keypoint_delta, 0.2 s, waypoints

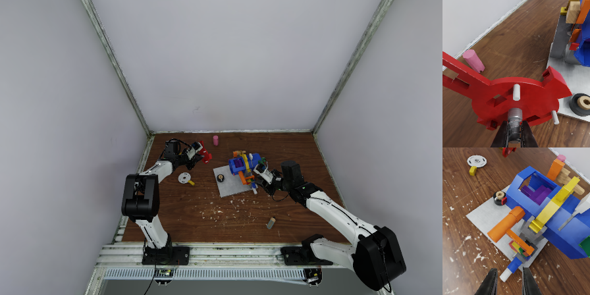R 164 748 418, -62 60 50, 56 -11 82, 27. L -132 779 581, 69 51 52, 54 12 -84, 15. Camera 910, -1 77 64, 100 2 0

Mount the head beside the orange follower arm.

R500500500503500504497501496 L521490488521457500540460478
